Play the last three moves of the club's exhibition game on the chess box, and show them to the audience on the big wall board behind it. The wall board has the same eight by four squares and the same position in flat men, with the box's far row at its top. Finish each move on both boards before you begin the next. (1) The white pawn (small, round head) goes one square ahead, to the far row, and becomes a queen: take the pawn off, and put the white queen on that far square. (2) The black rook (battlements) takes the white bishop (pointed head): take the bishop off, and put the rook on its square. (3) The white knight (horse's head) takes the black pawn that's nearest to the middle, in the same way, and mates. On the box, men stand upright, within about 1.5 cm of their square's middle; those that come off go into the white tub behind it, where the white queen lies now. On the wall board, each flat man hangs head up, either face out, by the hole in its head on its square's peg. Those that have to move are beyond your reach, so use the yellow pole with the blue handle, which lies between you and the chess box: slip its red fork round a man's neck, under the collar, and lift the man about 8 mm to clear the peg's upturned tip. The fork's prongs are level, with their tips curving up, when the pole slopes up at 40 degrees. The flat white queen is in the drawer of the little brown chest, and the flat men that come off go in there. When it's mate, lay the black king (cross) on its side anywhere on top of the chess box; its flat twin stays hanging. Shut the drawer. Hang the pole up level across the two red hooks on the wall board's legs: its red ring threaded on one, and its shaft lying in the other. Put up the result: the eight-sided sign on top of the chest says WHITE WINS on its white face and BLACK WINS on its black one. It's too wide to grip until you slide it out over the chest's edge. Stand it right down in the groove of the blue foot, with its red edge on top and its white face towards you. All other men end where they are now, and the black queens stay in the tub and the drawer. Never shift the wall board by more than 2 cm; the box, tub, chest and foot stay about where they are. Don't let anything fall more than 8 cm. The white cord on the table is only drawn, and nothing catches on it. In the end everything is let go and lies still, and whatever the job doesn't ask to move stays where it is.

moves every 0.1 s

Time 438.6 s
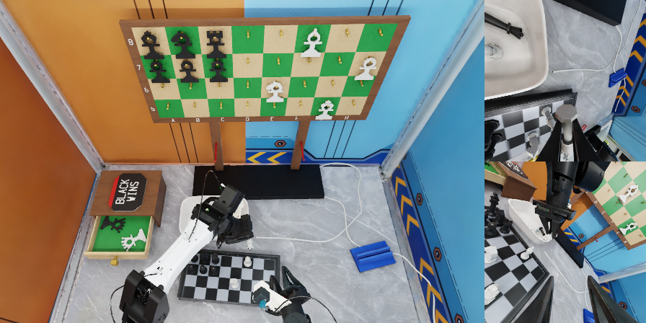C556 R524733316478520595564429530045 L506750348550586510586450504014

R500492501 L532460479488493483500
R499492501 L528462483490494485500
R499492501 L528464484490495486500
R499492501 L525468486491495487500
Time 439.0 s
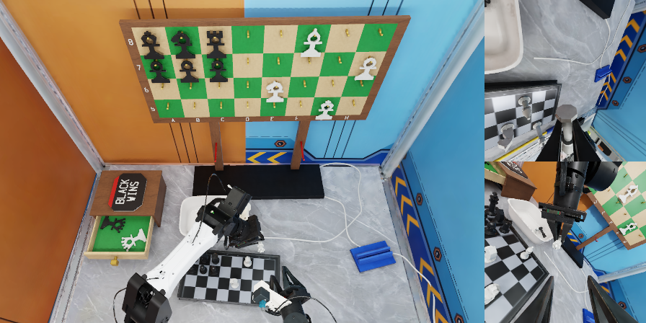C556 R524733316478520595564429530045 L514744343558581504580442514014

R499492501 L523472487491496488500
R499492501 L521476489492496489500
R499492501 L516478494495497490500
R499494501 L515479496496498491500
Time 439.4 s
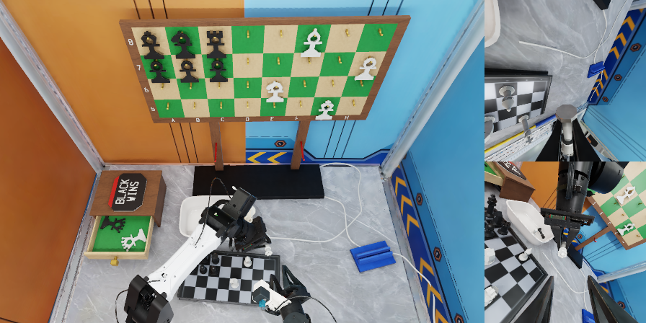C556 R524731317478519596564429529045 L519742339562578499576439522014

R500497500 L514480497497498491500
L514480496497499492500
L514481495497499492500
L513482496498499492500
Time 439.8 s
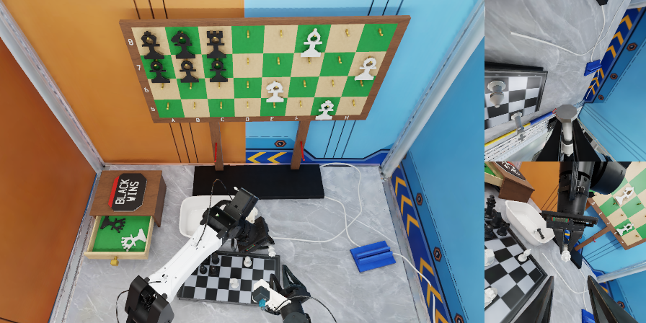C556 R524731317479519596565429528045 L521740338565576498574438525014

L508486498498499495500
L504489500499498497500
L502489500
L502489500
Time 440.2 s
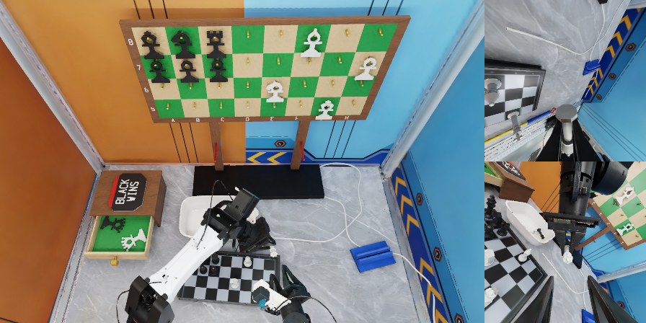C556 R524731317479519596564429528045 L522740337566575497573437527014

L502489500
L502489500
L502489500
L502489500
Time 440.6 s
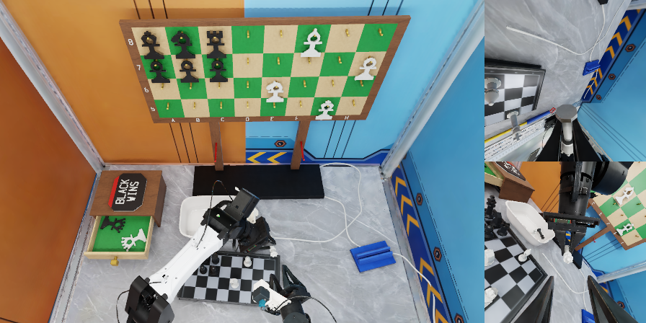C556 R524731317479519596565429528045 L522740337566575497573437528014

L502490500
L502490500
L502491500
L502491500
L501492500
L502492499
L502492499
L501492500
L501492500
L501492500
L501492500
L501492500
L501492500
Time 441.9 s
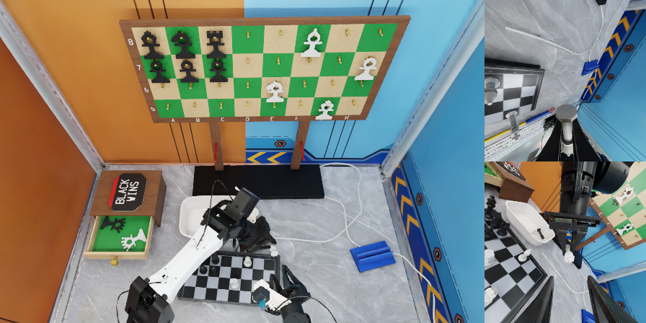C556 R524730317479519596565429528045 L522739337566575498572437528014

L501493500
L501495499
L500496499
L500497499
L500497499
L500497499
L500497499
L500497499
L500497499
L500497499
L500497499
L500497499
R497500510500499501500 L499497500
R495499519501498502500 L499497500
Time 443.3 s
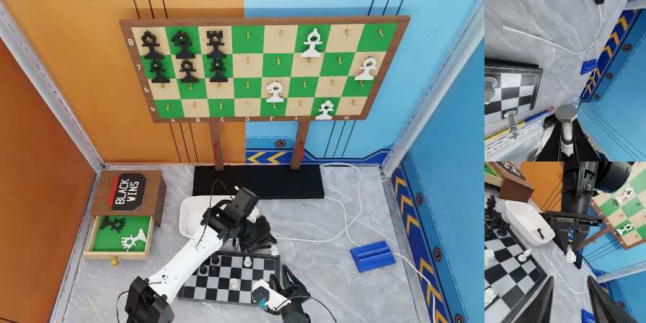C556 R523731318479519596564429528045 L523738337567574498572436528014

R492501526501498503500 L499497500
R492500527501497503500 L499497500
R490497520502496504500 L499497500
R490494516503496504500 L499497500
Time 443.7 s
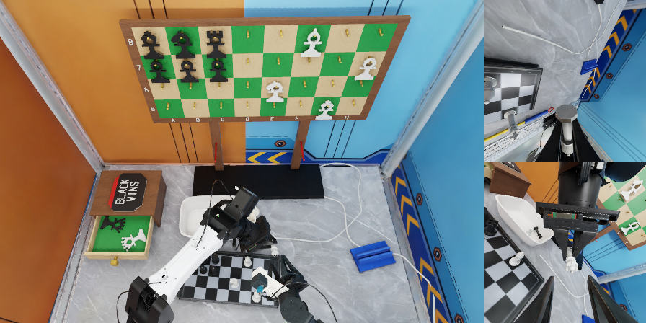C556 R523733325480520596564429528045 L523738337567574497572436528014

R490494515503496504500 L499498500
R492496514502497503500 L499498500
R494497513502497503500 L499498500
R494497511502497503500 L500498500
